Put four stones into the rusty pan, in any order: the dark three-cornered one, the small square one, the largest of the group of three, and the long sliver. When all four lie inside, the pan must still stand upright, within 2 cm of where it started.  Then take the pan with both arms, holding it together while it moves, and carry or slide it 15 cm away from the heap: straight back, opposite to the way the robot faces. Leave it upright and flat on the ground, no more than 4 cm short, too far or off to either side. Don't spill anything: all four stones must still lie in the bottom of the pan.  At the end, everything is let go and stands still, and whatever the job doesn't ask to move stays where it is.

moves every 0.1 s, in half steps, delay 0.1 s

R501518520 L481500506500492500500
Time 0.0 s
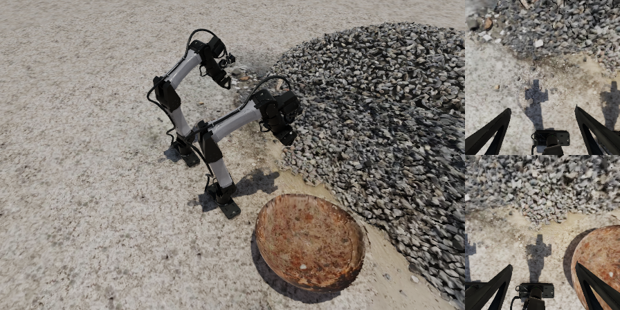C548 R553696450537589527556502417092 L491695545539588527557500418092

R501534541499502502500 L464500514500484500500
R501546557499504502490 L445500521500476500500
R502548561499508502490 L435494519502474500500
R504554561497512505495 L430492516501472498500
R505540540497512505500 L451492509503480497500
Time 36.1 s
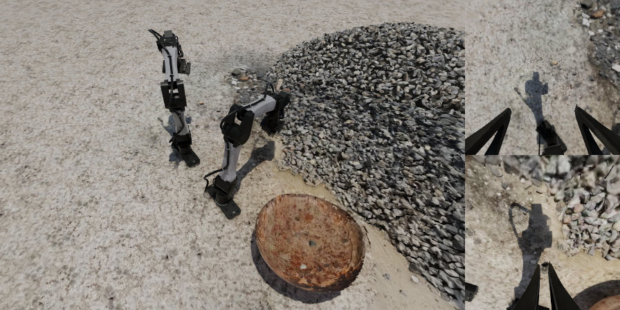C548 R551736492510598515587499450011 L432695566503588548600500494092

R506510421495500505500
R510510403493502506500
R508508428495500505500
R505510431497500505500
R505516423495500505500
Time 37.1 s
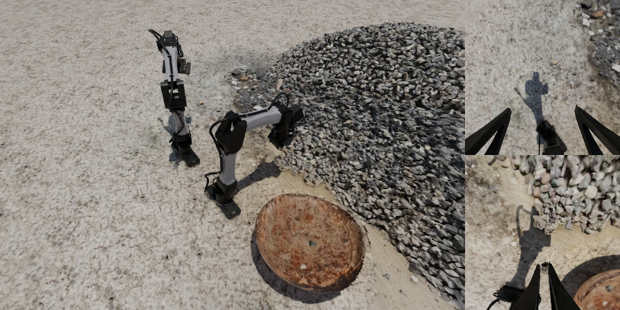C548 R557733467511599513582498442011 L432695566503588548600500494092

R501516434497498507500
R500516436497496507500
R500516428498498509500
R504514411497502507500
R497516435497498507500
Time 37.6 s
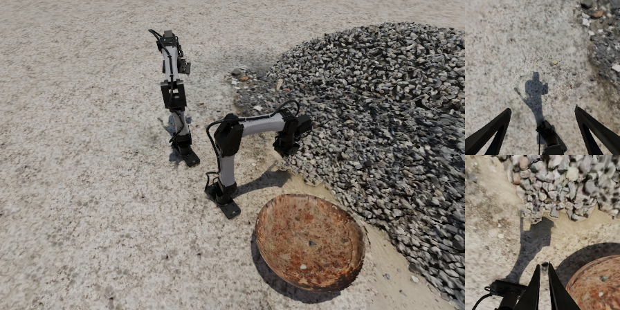C548 R562731450512599512577498437011 L432695566503588548600500494092

R496516437497496507500
R498518431498498509500
R505516415500502508500
R501516440499498506500
R503516442501496506500
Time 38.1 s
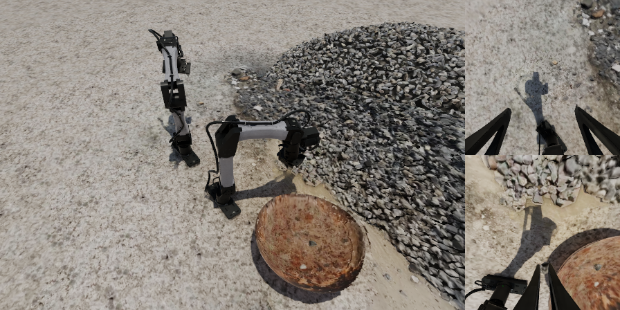C548 R564731435512599510574498433011 L432695566503588548600500494092

R505516435501498506500
R512518417501500506500
R509518442499498506500
R514522443501496506500
R516526437501498506500
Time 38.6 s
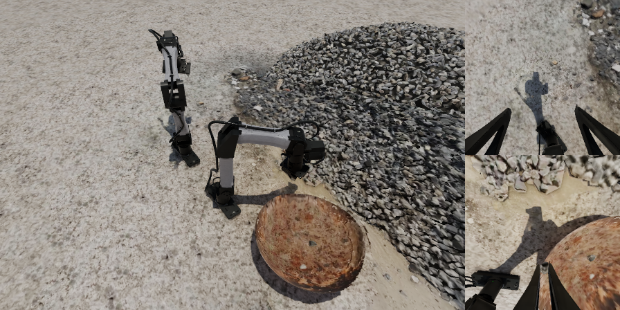C548 R566731423512599509572498430011 L432695566503588548600500494092

R518530418501502506500
R512526444501498506500
R514530445501498506500
R518534436503498503500
R520542419503502503500
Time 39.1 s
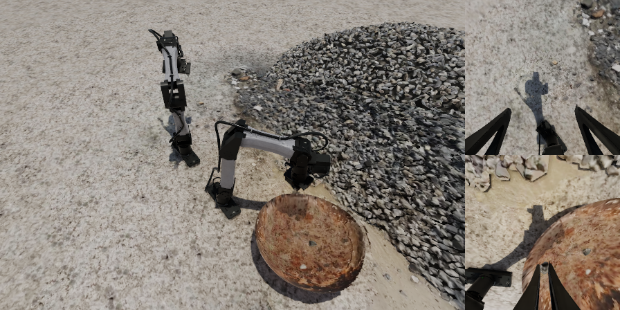C548 R568734409510599508568499427011 L432695566503588548600500494092

R516538443
R516542447503498503500
R521546442502498501500
R522556425502502501500
R514548445
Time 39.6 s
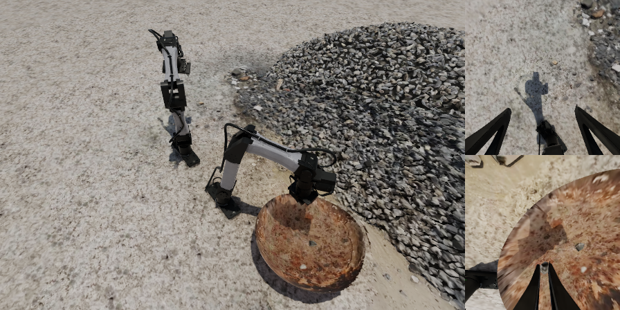C548 R571740395511599507565499424011 L432695566503588548600500494092

R511554452503498503500
R515564451502498501500
R517578441503500503500
R505566460503500505500
R501570469505498505500
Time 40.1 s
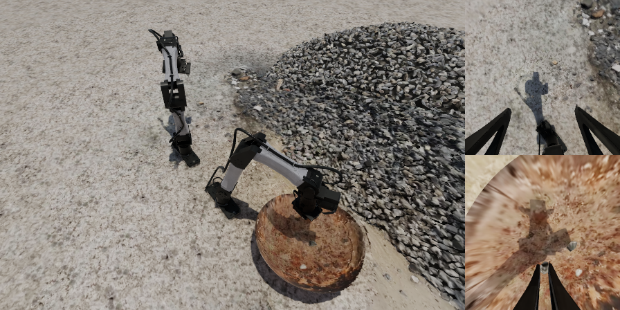C548 R574748386511599507563498422011 L432695566503588548600500494092

R502572475503496503500
R495584477506498507500
R484588485507498513500
R480576492509498512500
R480570494507496511500
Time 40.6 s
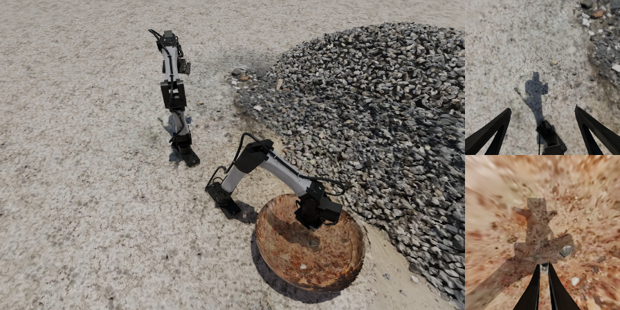C548 R578757380513599505562496422011 L432695566503588548600500494092

R481564496506496509500
R479564499507496511500
R478562501509498510500
R478560501509498510500
R476560502507498511500
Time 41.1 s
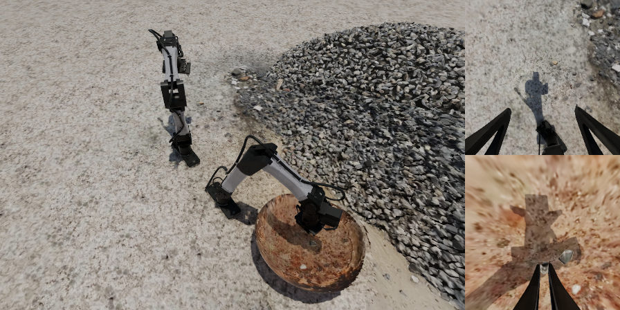C548 R579761378514599505562496422011 L432695566503588548600500494092

R476560503507498511500
R476556503509498510500
R475550506509498510500
R477544505506498509500
R477542505506498509500
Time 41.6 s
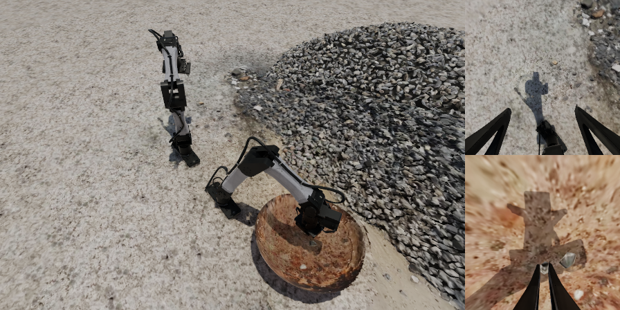C548 R579764378513599505562496422011 L432695566503588548600500494092

R477542505506498509500
R477540507506498509500
R477540505506498509500
R477540507506498509500
R477540507506498509500
R477540505506498509500
R477540505506498509500
R477538505506498509500
R477538505506498509500
R477538505506498509500
R477540507506498509500
R477540507506498509500
R481532505506498509500
R484526504506498507500
